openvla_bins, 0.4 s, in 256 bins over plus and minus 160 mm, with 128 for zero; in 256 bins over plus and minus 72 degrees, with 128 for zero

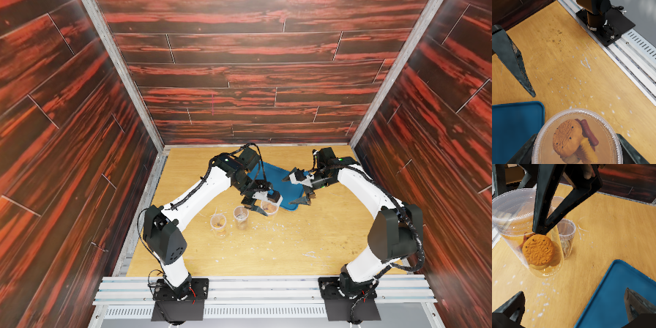R 163 105 768, -87 37 32, -17 -85 50, 92. L 83 149 707, 68 63 38, -51 78 -38, 65. Camera 881, -1 -64 -77

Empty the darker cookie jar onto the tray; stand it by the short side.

109 121 125 131 120 122 255 125 103 129 133 131 124 68
